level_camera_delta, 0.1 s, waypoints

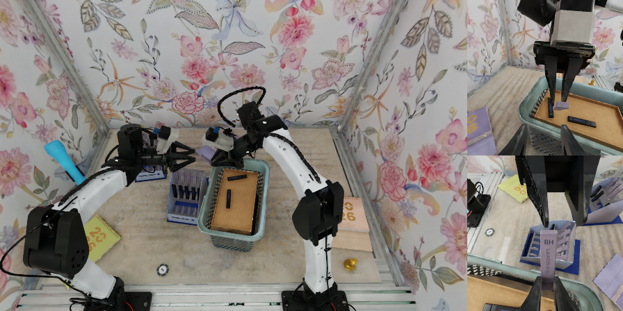R -66 624 481, -80 60 -6, -6 2 100, 12. L -138 605 493, 98 12 14, 15 -8 -99, 34. Camera 884, -1 78 63, 100 1 0

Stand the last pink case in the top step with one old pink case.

R493500503500497506494 L521489489508506497501
